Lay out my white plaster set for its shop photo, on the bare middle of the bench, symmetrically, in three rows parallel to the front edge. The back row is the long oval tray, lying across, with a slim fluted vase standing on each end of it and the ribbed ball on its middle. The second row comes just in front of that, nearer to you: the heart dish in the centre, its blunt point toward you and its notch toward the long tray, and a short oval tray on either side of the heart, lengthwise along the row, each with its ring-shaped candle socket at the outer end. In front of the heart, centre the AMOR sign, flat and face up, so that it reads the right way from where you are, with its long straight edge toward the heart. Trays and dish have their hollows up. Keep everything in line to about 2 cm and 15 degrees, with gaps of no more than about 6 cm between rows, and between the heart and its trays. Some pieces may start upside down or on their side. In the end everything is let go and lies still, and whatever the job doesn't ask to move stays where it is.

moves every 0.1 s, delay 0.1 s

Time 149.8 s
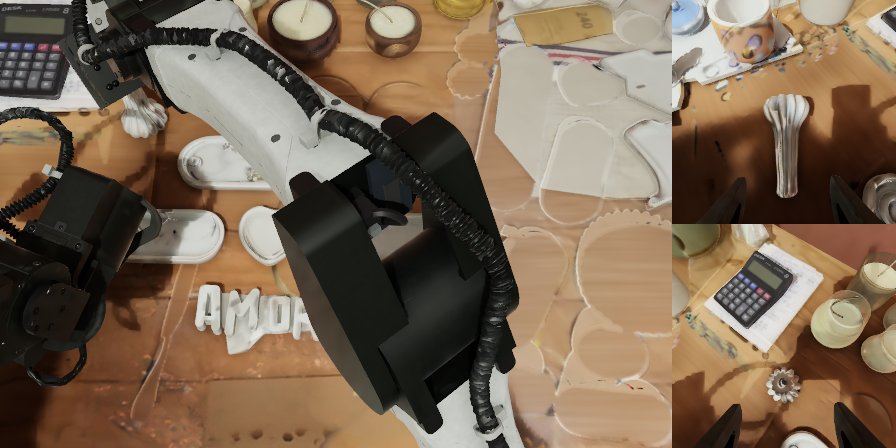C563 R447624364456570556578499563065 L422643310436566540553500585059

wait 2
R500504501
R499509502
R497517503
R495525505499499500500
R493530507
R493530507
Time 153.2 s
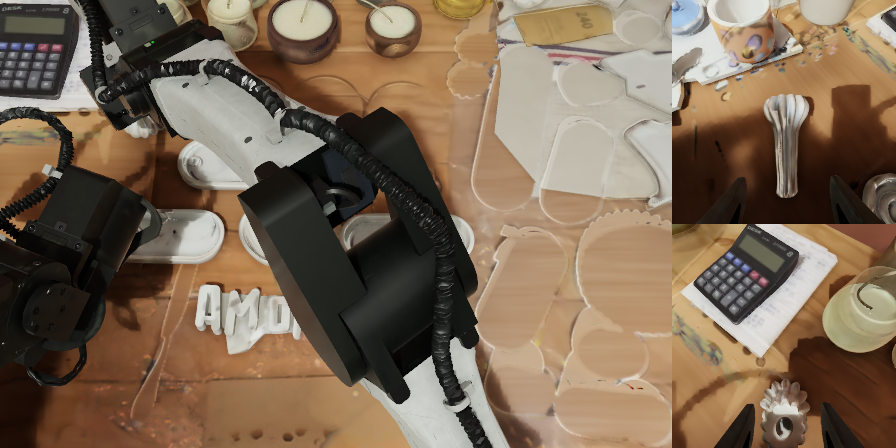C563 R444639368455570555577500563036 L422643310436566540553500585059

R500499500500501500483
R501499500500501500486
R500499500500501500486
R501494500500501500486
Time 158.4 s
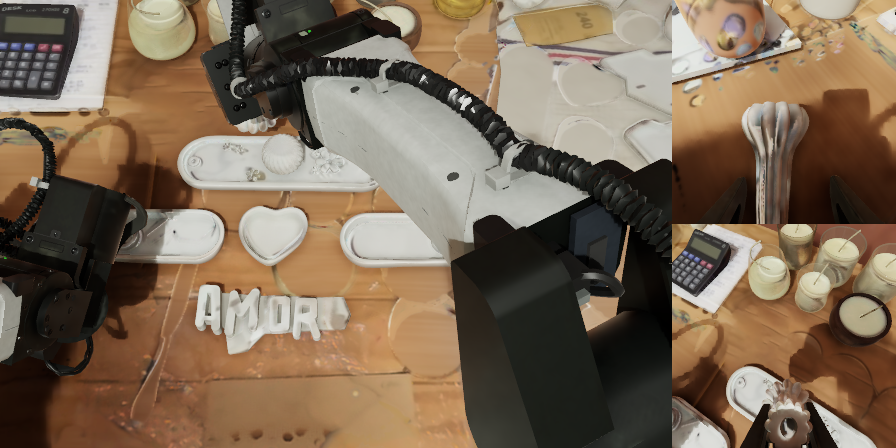C563 R482622357466570562588501548024 L417653316435564542552496586059

R545509495500509499490 L498516491494501500500
R545513495500509499490 L499514492494501500500
R544516494500508499490 L500508495496501499500
R540520493499507499490 L500503498
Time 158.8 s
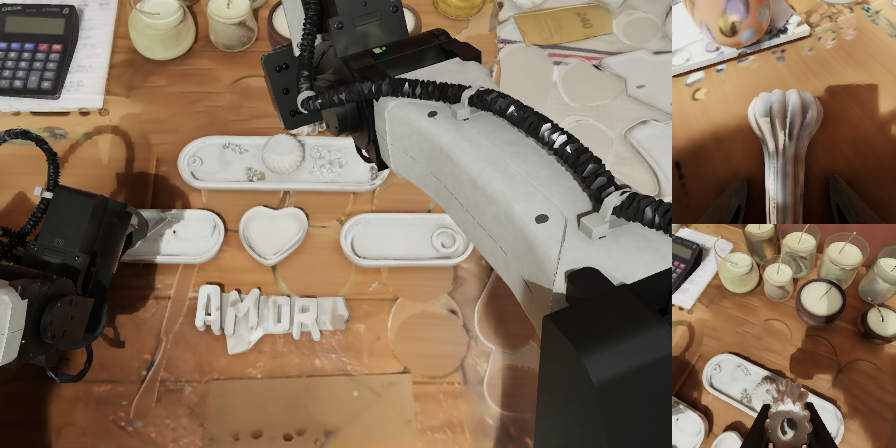C563 R496620354471569566592501539024 L417657314435565539552500585059

R531526495499505499490
R521528497
R514530498
R511527499500500499490
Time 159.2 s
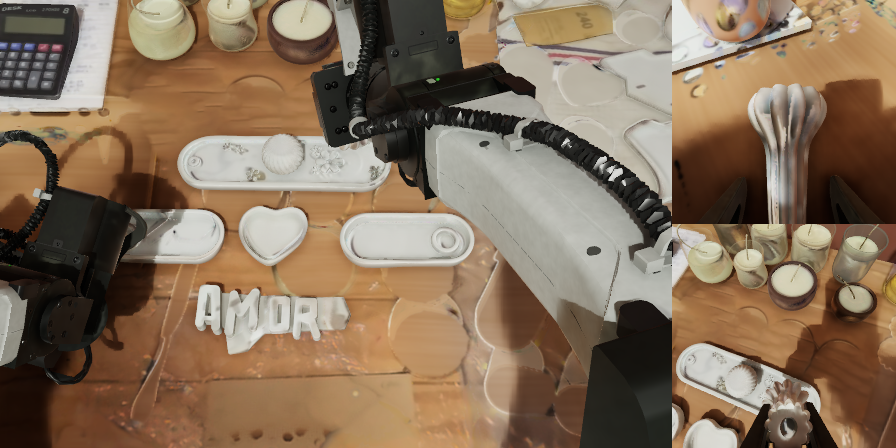C563 R506624352476570567594501533024 L417657313436566539552501585059

R507524500
R504522501
R502523501
R502523501
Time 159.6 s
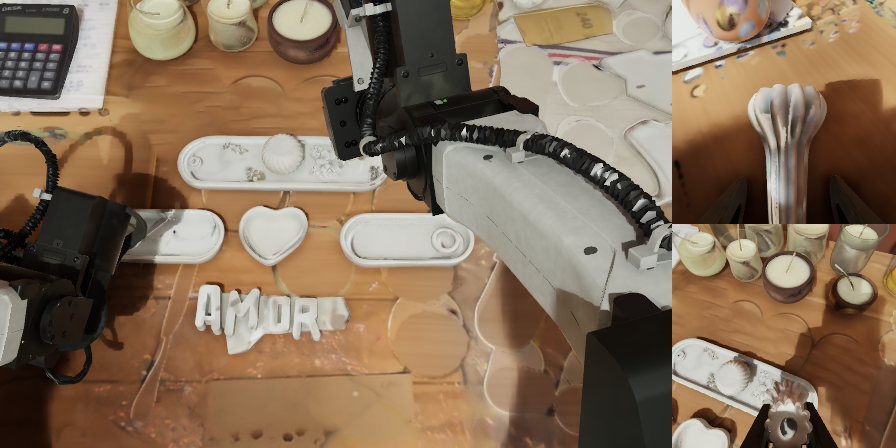C563 R507627352476569568594501533024 L417657313436566539553501585059

R503526500
R503529499
R503530499497500498490
R503528499497500498490
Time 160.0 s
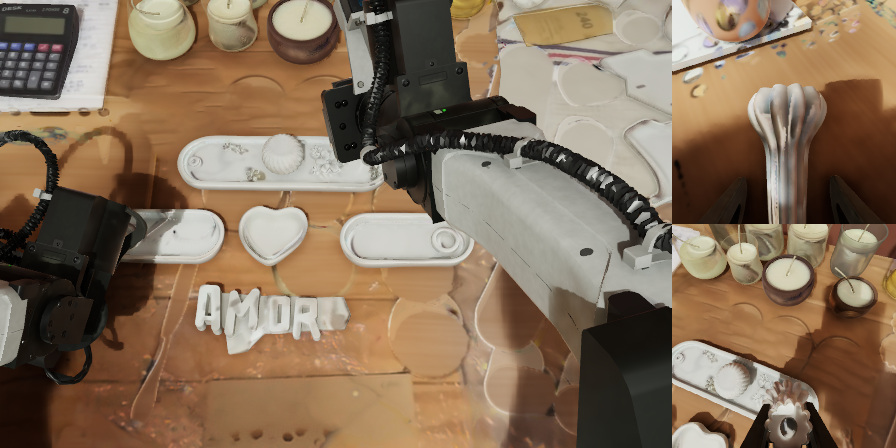C563 R507628352475568569594501533024 L417657313436566539553501585059

R503527499497500498490
R503528499497500498490
R503528498496500498490
R503528498496500498490
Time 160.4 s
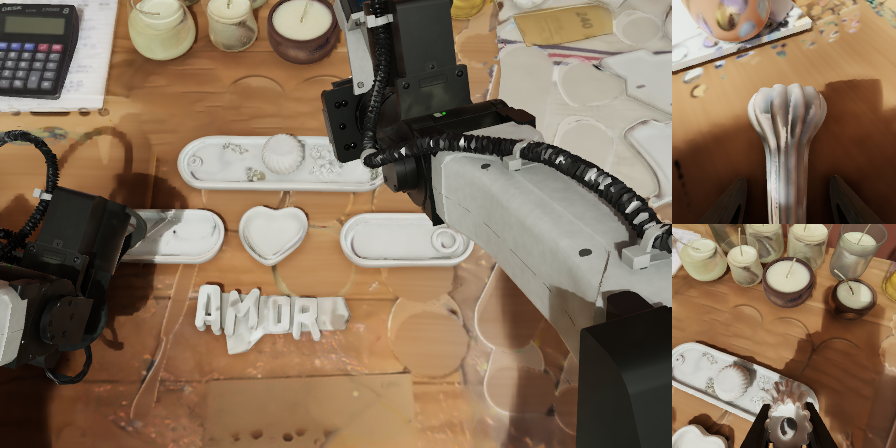C563 R507628352475567570594501533024 L417657313436566539553501585059

R503526498496500497490
R503521499496500498490
R502511500
R502502501
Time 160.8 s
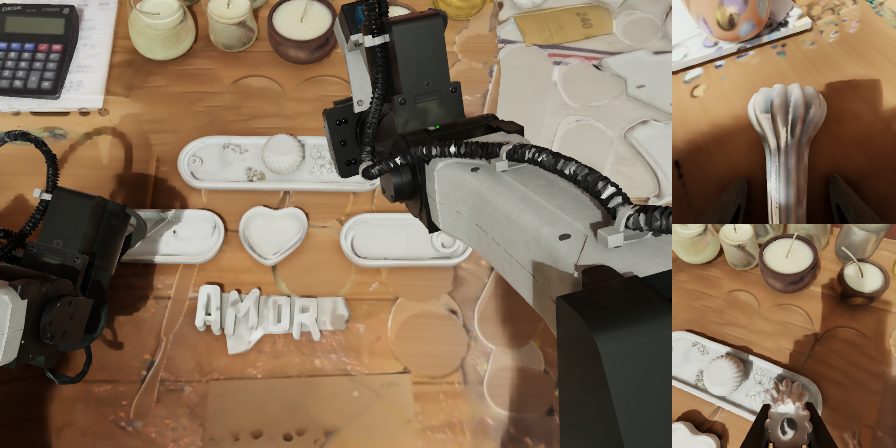C563 R508635351476570567594501533024 L417657313436566539553501585059

hold
hold
hold
hold
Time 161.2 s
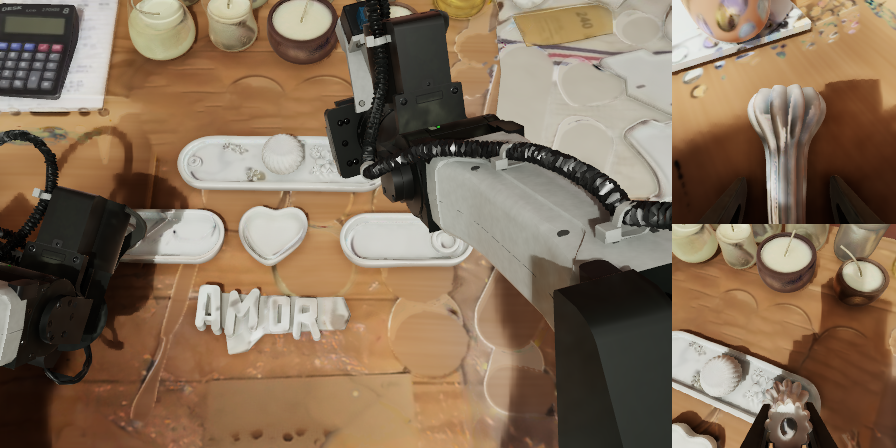C563 R508635352476570567594500533024 L417657313436566539553501585059

R500503500 L500500500500500500460
R500506500 L500500500500500500460
R500509500 L500500500500500500471
R500513499 L500500500500500500485
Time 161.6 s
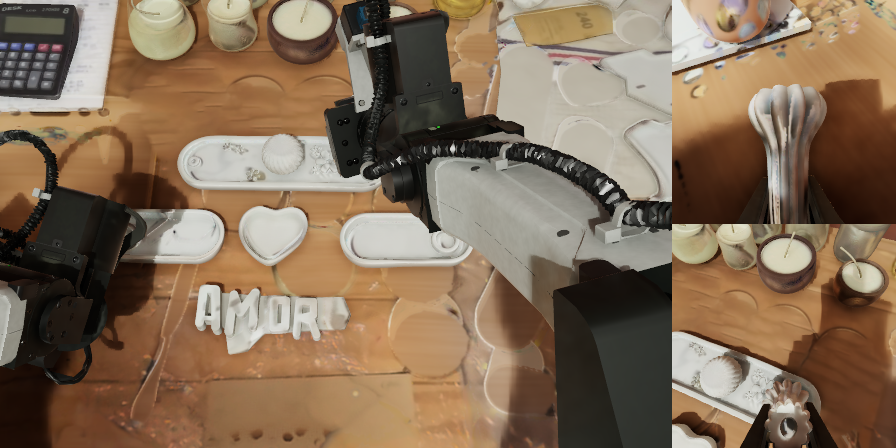C563 R508635352476569568594500533024 L417657313436566539553501585026

R500511499499500500529 L500500500500500500485
R500507500500500500529 L500500500500500500485
R500506499499500499521
R501509497
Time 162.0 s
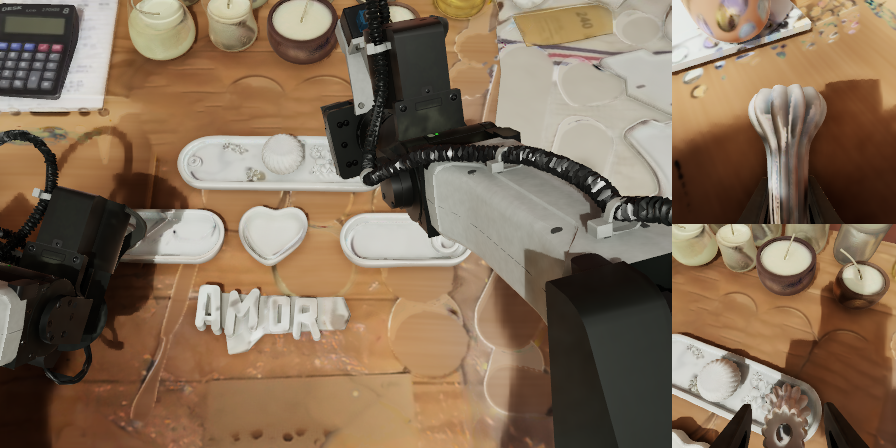C563 R508635353476568569594500533051 L417657313436566539553501585025

R501511495496500499500
R501511495496500499500
R501510495497500499500 L500496500
R501508495497500499500 L500491500
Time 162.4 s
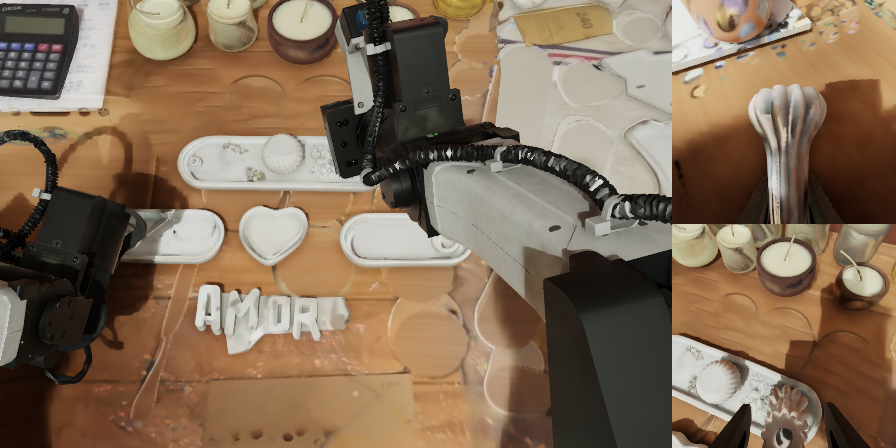C563 R508636353476568569594500533051 L417657313436566539553501585025

R501499496 L500481500
R501490497 L500472501
R501475497 L500470503
R500458499 L500469506
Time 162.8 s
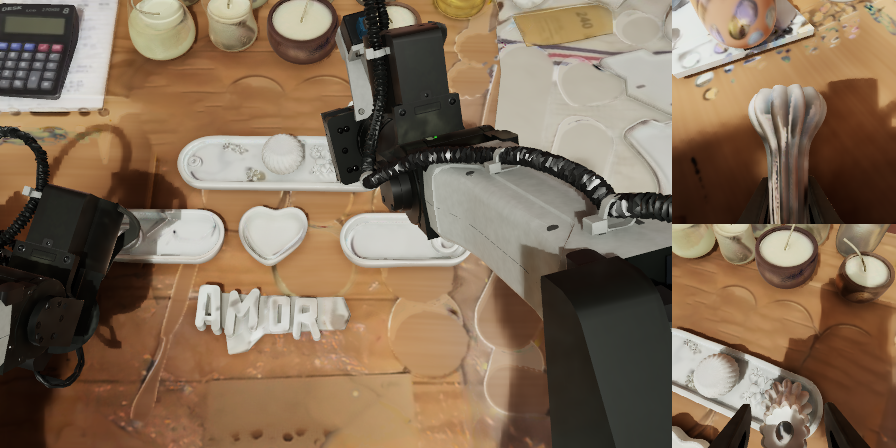C563 R508638352476569568594500533051 L416654312437567539553501585025

R499454502 L500478506
R505445497504501500506 L500485505
R512443489504502499506 L500490505
R515445487504503498500 L501491507
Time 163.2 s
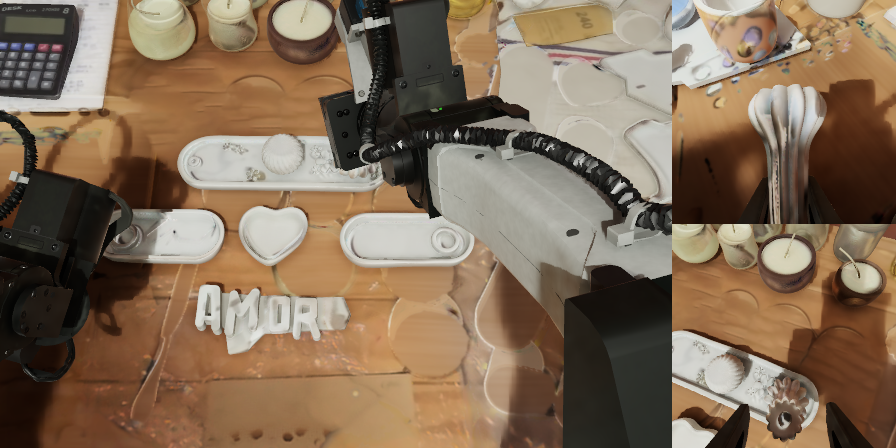C563 R508631351477572565594500533055 L416649312437567538553501585025

R523451483505505496513 L501490509
R530460477505507494513 L501490510503500501490
R537469471504509493507 L501491509503500501490
R531480475503507493500 L500495505
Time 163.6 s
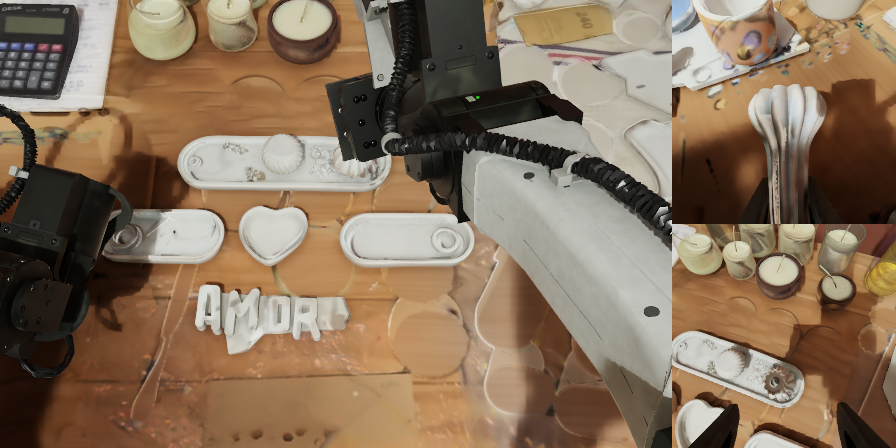C563 R513620346480570569595498530069 L417648313437567538553501585025

R533488473501508492513 L500497502
R535492472501508492513
R539492468501509491508
R533488473502508492500
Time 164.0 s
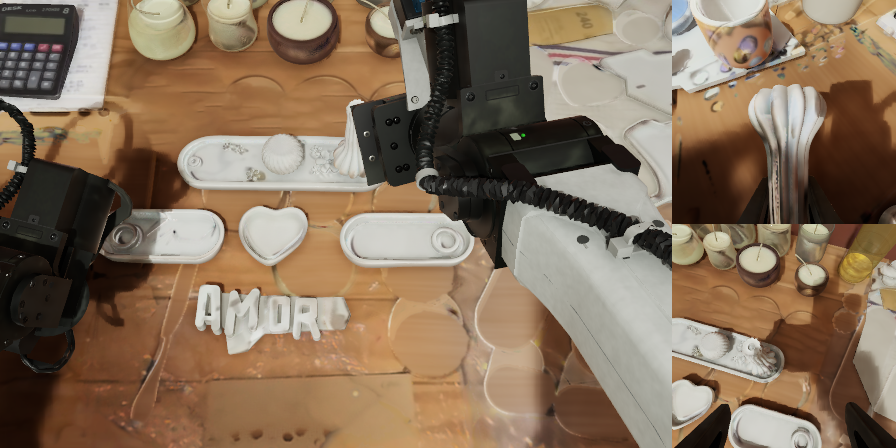C563 R521618338488571570597492525081 L417647313437567539553500585025

R528487478503507493510
R524490480502506493509
R525493479501506494505
R522492481501505494500
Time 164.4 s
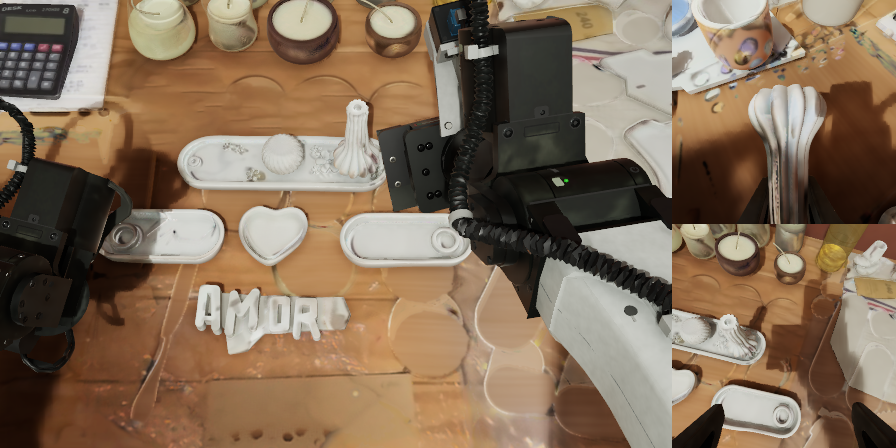C563 R528617332495570571597487520090 L417647313436566539553500585025

R519491484501505495500
R515492487501504496500
R514493488501504496504
R514493488501504496500
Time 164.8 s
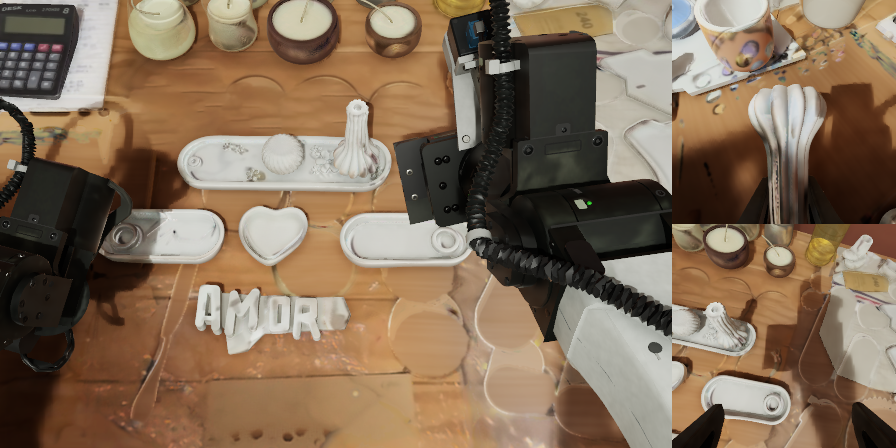C563 R532617329499570571597485517091 L416647313436566539552500585025

R514492487501504496500
R515491487502504496500
R514492488502504496500
R512493490501503497500
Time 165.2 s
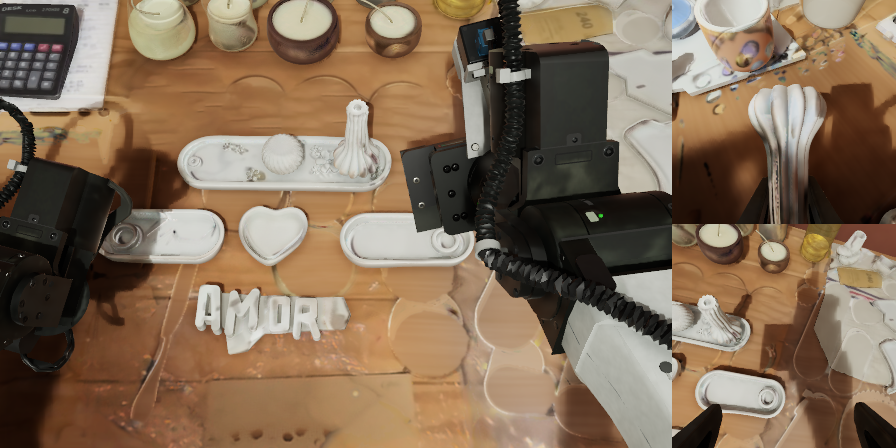C563 R534616328501570571597483516093 L416646313436566539552500585025

R509493492501503497500
R508493493501503498500
R507492493501502498500
R506492493502502498500
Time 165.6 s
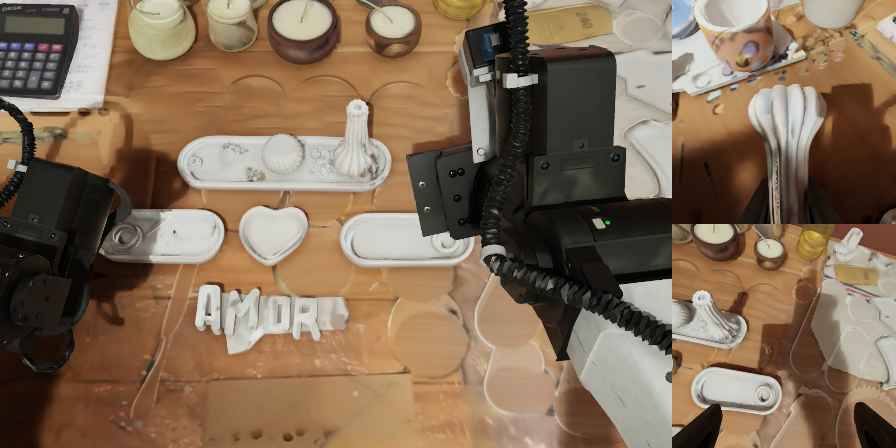C563 R535617327502571571597482515093 L416646313436566539552500585025

R506492495502502498500
R504495497
R502500498
hold
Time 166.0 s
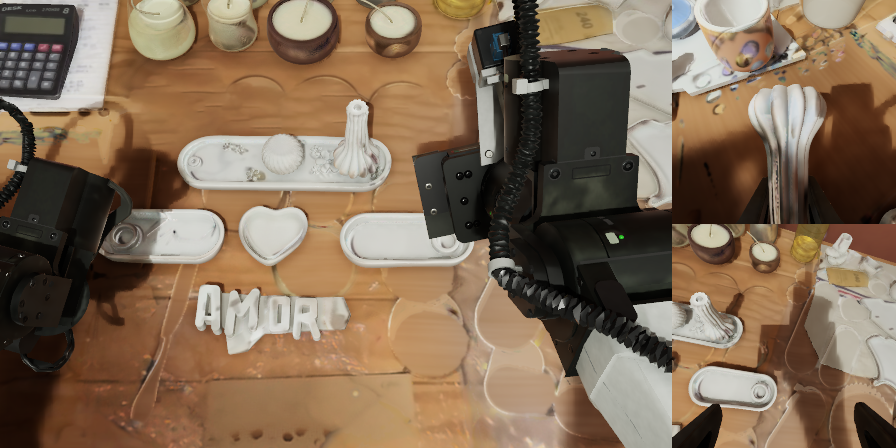C563 R536614325504569572597481513093 L416646313436566539552500585025

hold
hold
hold
L504499504499500495490
L509498508498500491490
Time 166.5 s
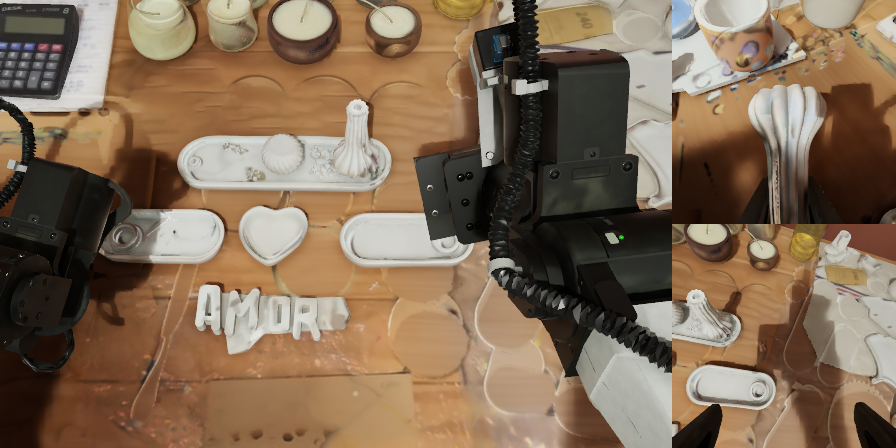C563 R537615325505570572597480513093 L416646313436566539552501585025

L517496514496499483490
L524498516494499477490
L527501515492499472490
L528503512490498470490
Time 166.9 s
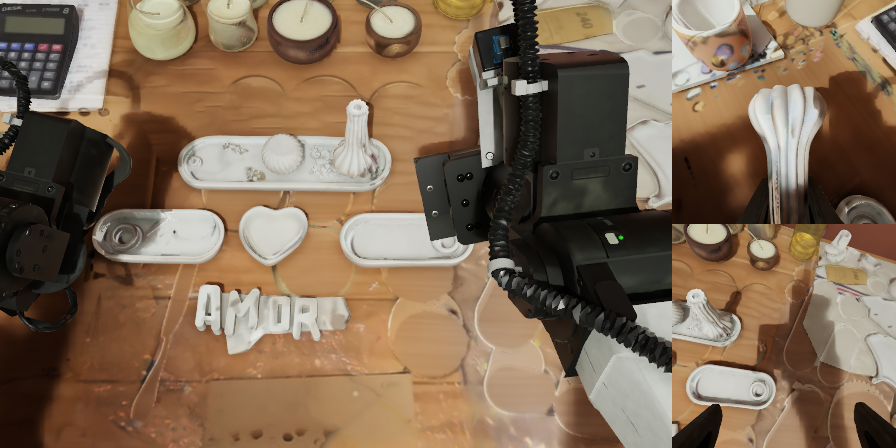C563 R537615325505570571597480513093 L421642320444573539552494585025

L530505510489498469490
L532505509488498468490
L534504509488498467490
L534502509488497467490
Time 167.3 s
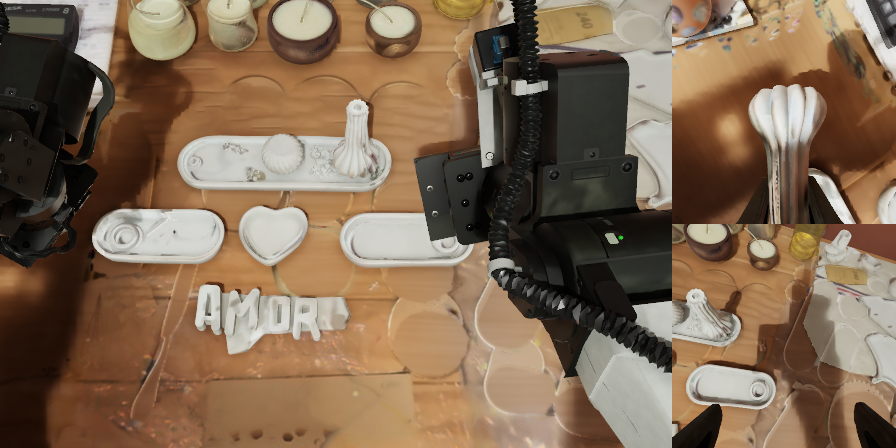C563 R537615325505570571597480513093 L429640327463587532547488587025

L535501509488496466490
L536500508488496466490
L537499507488496466490
L538498507488495466490
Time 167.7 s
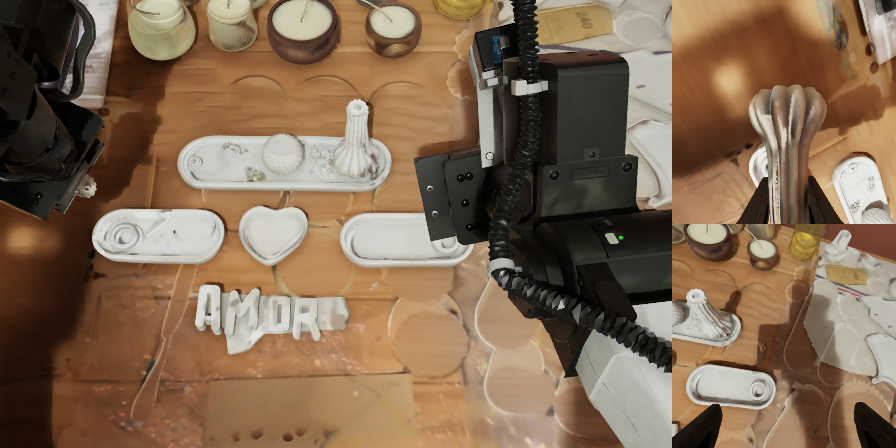C563 R537615325505570571597480513093 L436638333483595525541484590025

L539497508487495465490
L539495508487495465490
L539494508487494464490
L540492506487494464490
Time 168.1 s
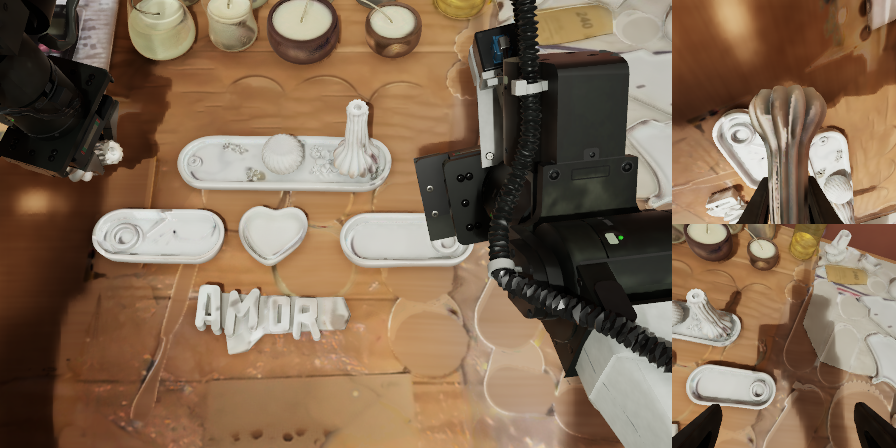C563 R537615325505570571597480513093 L445636341510598516530482594025

L540491506486493464490
L540489507486493463490
L540489508486493463490
L540488508486493463490
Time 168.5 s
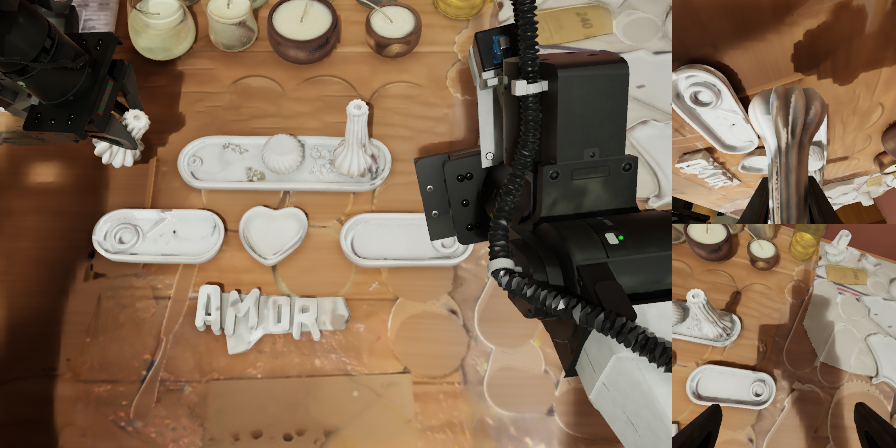C563 R537615325505570571597480513093 L453634346533594509520484597025

L540489508485493462490
L540489509485492462490
L536496508486492463490
L532500506487493466490
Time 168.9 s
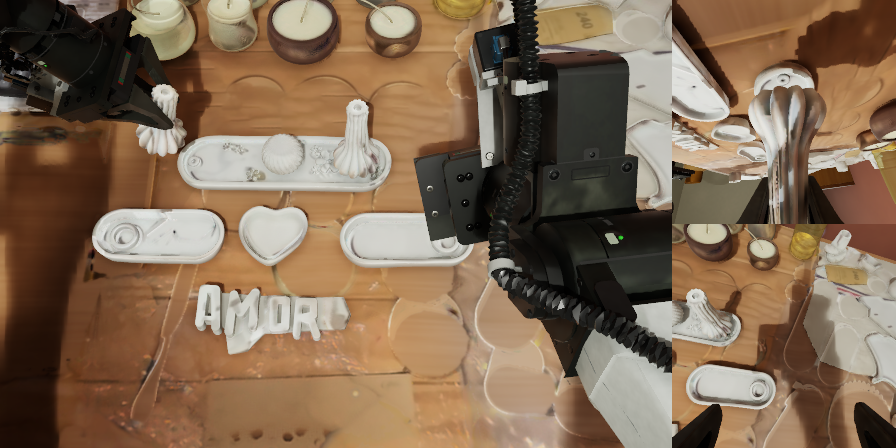C563 R537615325505570571597480513093 L462633352555584503510490599025

L527500505489494470490
L521501506493495476490
L516499505497497480490
L512499504498497483490
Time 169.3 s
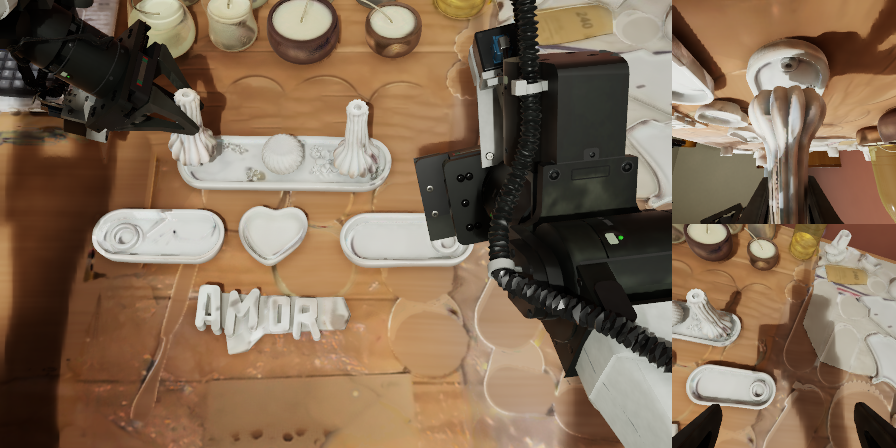C563 R537615325505570571597480513093 L467637353567574498504498600025

L511502501498498485490
L509504498496498486490
L509506496495499487490
L509507496495499487490
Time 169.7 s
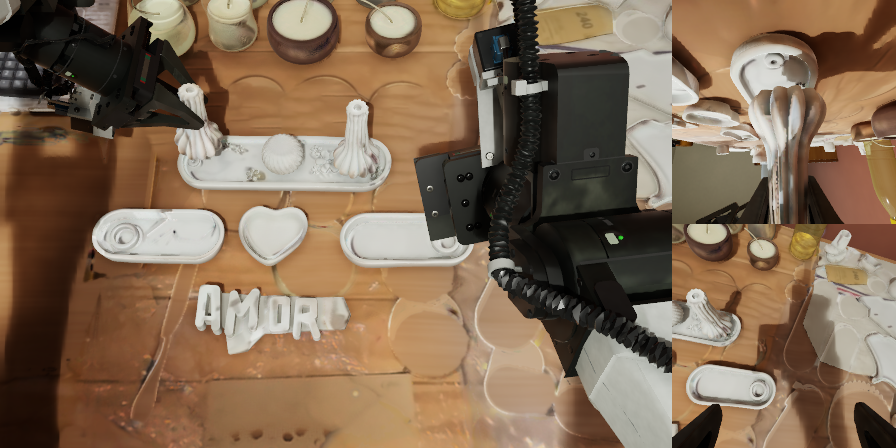C563 R537615325505570571597480513093 L468637354568573501503496600025

L509509495495499487490
L509507495495499487490
L509504495495499487490
L509502495495499487490
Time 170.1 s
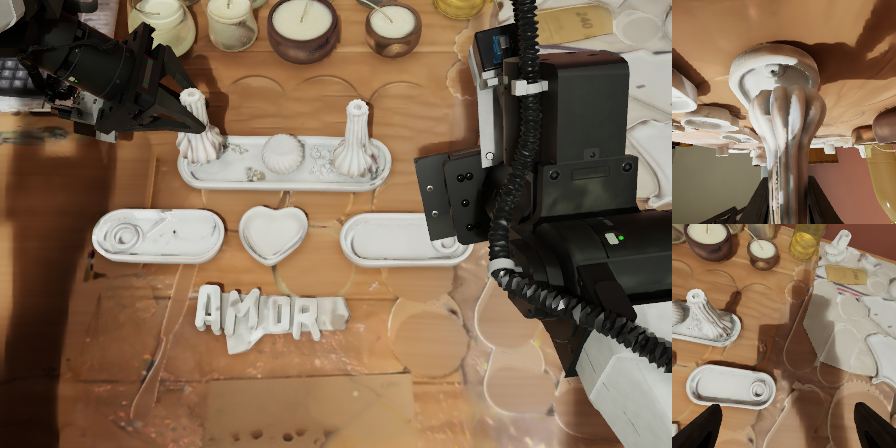C563 R537615325505570572597480513093 L468639355568573500503496600025

L509501495495499487490
L509501494495499487490
L509500495495499487490
L508499495496499487490
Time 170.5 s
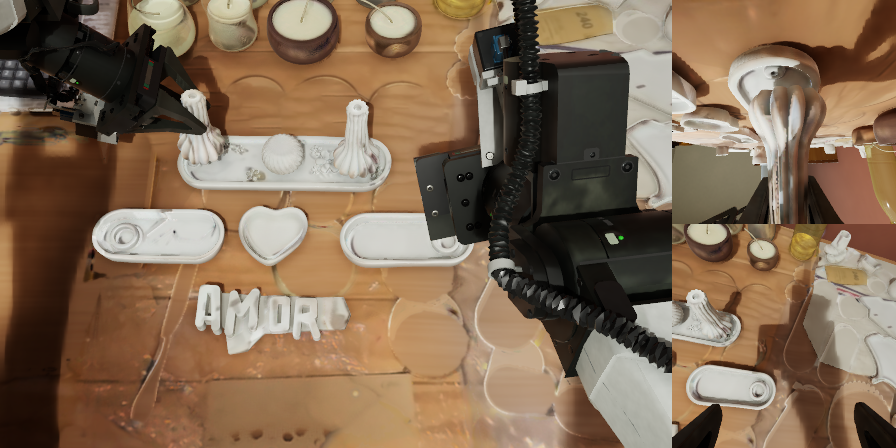C563 R537615325505570572597480513093 L468640354569572500503497600025

L507496497497499489490
L507493498499499491490
L507492500500500493490
L506493500500500495490
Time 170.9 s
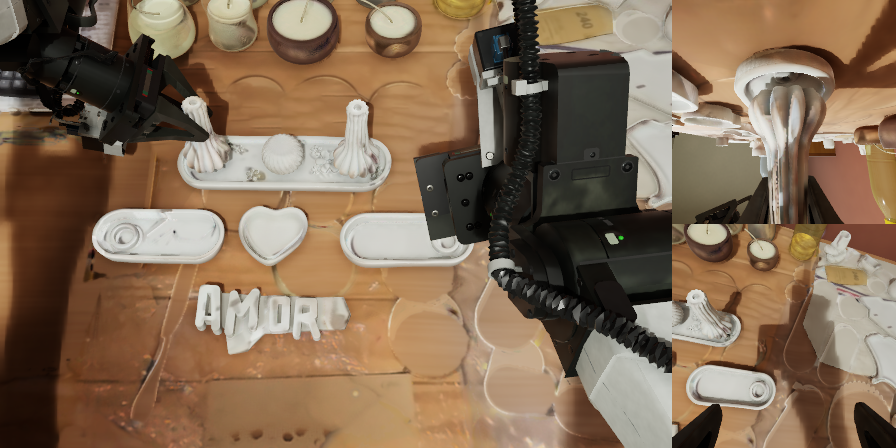C563 R537615325505570572597480513093 L469641353574567498502500600025

L504495500
L502496500
L501498500
hold
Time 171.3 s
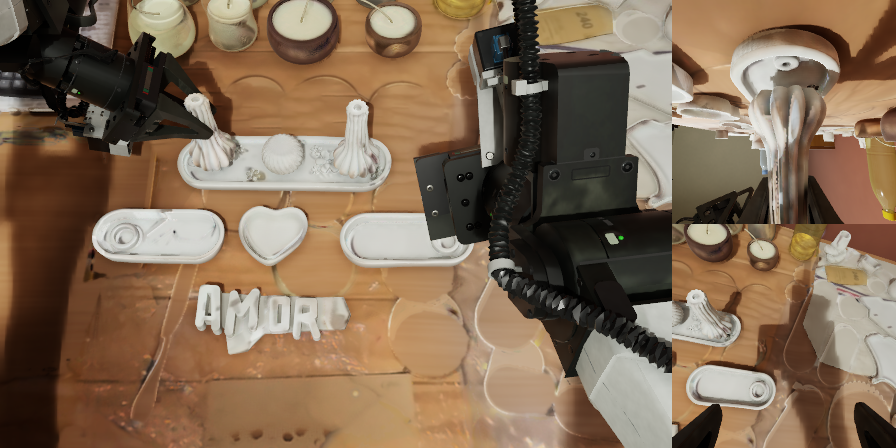C563 R537615325505570572597480513093 L470640353577564498502501600025

hold
L500502500
L500505500
L500507500
L500510500
L500510499500500501528
L500508499500500501528
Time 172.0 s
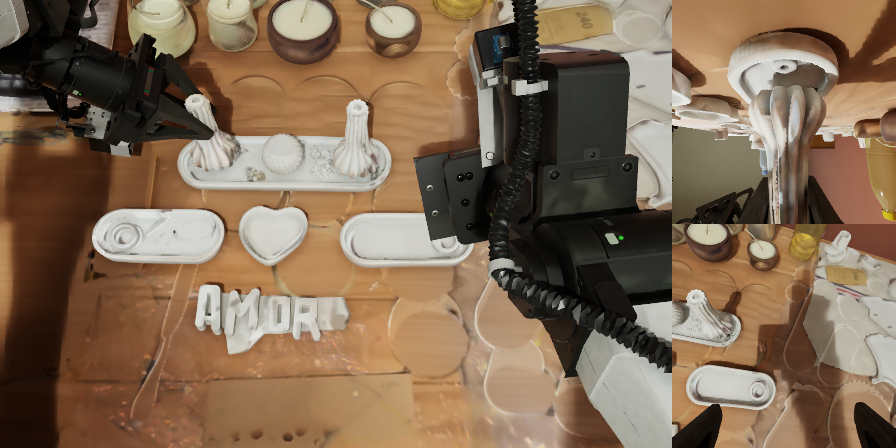C563 R537615325505570572597480513093 L470640353577564499502500600028

L500506499500500501520
L499506499
L499506499
L499505499
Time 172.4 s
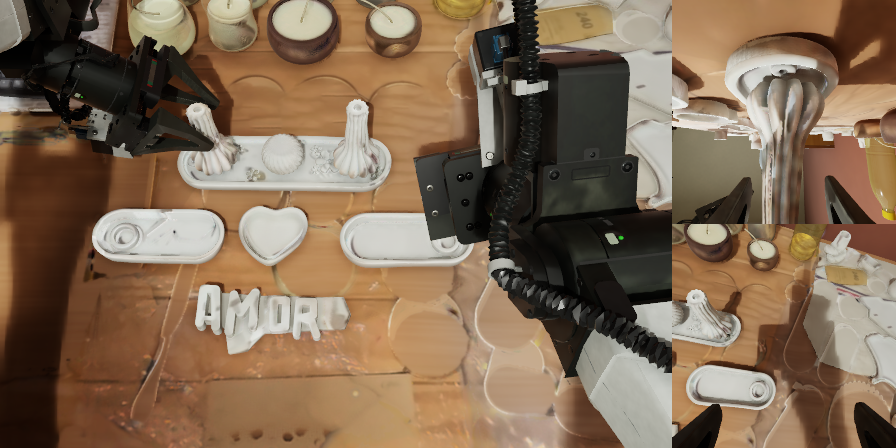C563 R537615325505570572597480513093 L470641353577563499501500600052

L499504499
L499503499
L499496499
L499488500
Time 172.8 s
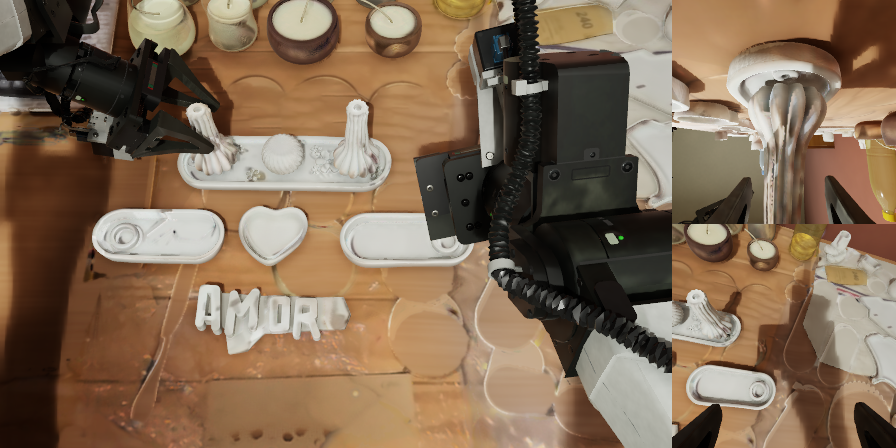C563 R537615325505570572597480513093 L470642353577563499501500600052

L499473500
L499458499
L497441498
L496431494501500503500
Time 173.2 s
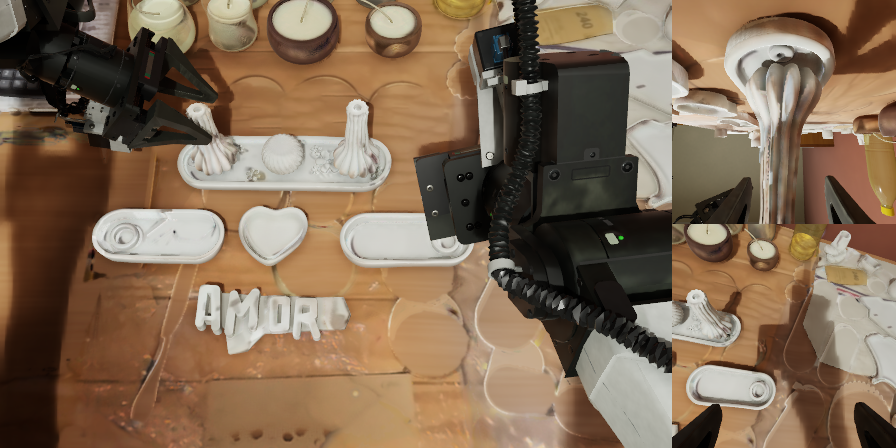C563 R537615325505570572597480513093 L470637354577563499501499600052

L488430483503498507507
L480431473505496512507
L470446464508494517513
L462459461511492521509
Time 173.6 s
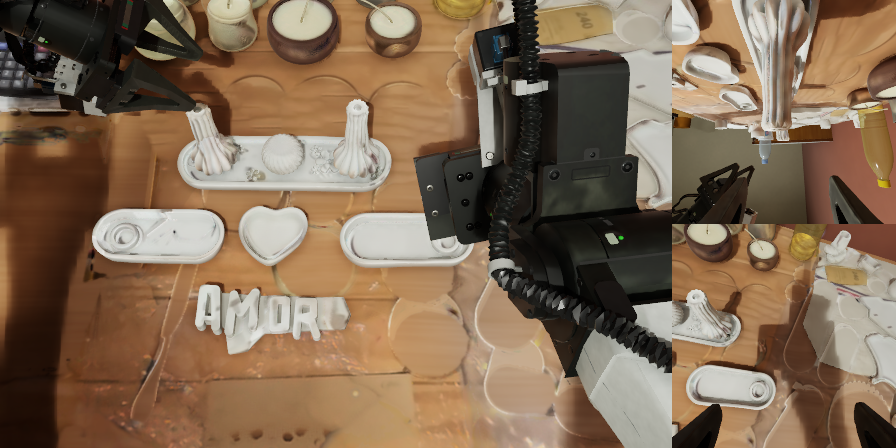C563 R537615325505570572597480513093 L468620353574567503501495600060

L468478470508493518505
L467490479510493520509
L464498482512493522509
L469499485511494519505
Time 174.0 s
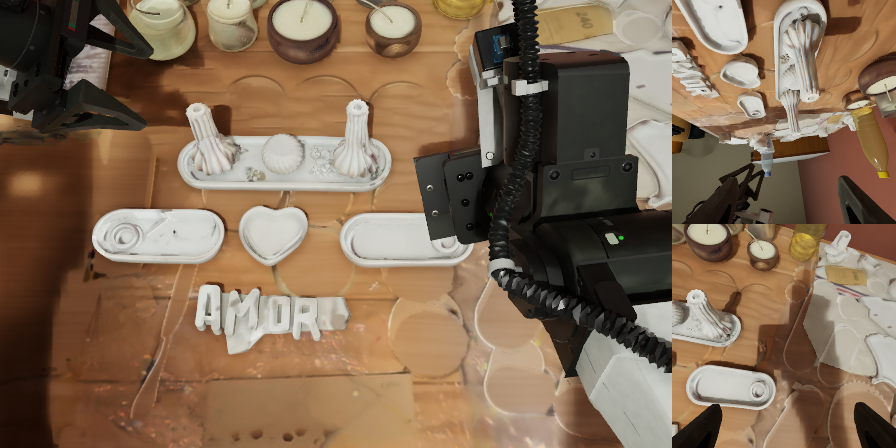C563 R537615325505570572597480513093 L460614342563577511497488599073

L465492485513493520509
L464489487515493521509
L467492487513493520505
L468492489512493519508
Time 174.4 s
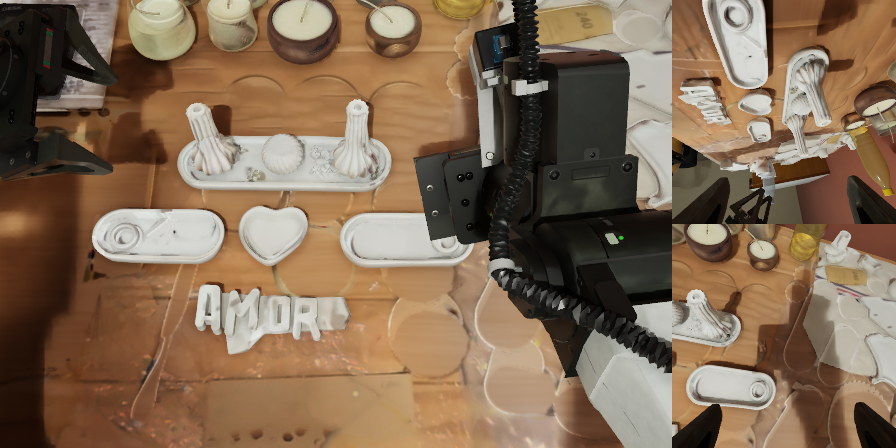C563 R537615325505570572597480513093 L452616334549585519494482598083

L471493494511493517508
L473496494509494516505
L475495496509494514500
L477493497509495513500
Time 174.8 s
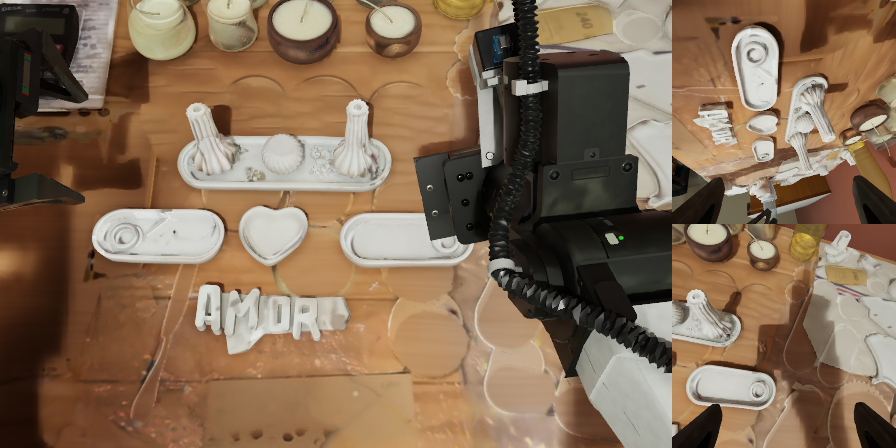C563 R537615325505570572597480513093 L447617330538589524493477597091

L481490500508496510500
L483491501508496509500
L484493502507496508500
L484495500507496508500
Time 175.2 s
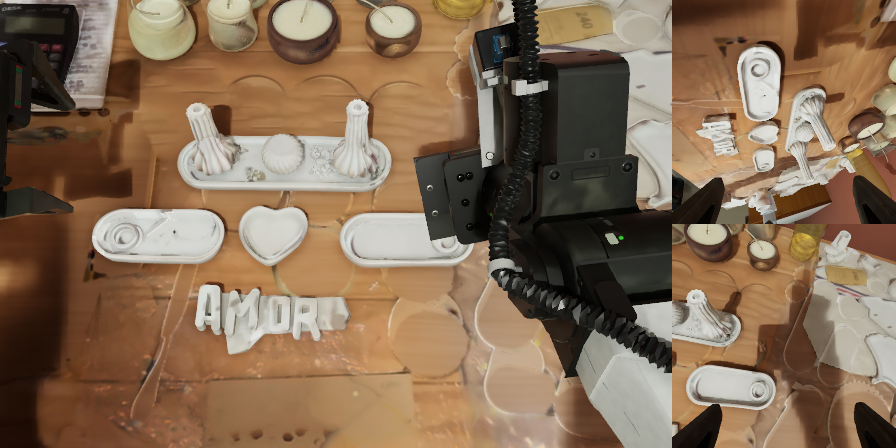C563 R537615325505570572597480513093 L444618328533591527493474596091

L484494500507496509500
L485493501507497508500
L487490503507497507500
L488489504507497506500
